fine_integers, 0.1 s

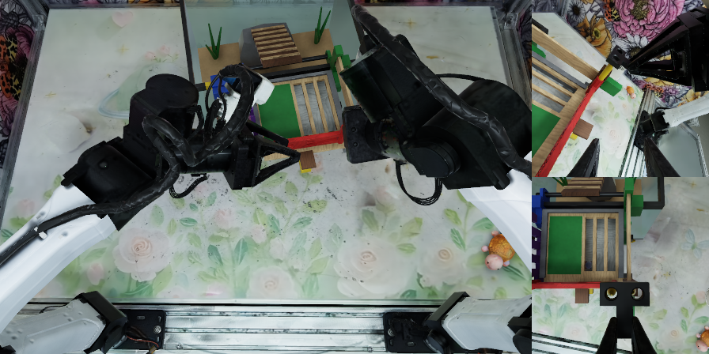R 270 -128 308, 50 9 -86, 18 -98 0, 14. L 240 -13 297, 17 -92 -36, -74 -36 57, 41. Camera -1 3 844, 34 2 -94, 1 -100 -2
27013,-12783,30771,-29788,-2655,-8035,1354,23999,-1286,29657,18721,-7209,7261,4120

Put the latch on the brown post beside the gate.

26919,-12781,30563,-29772,-2631,-8091,0,24000,-1285,29657,18719,-7206,7255,4080
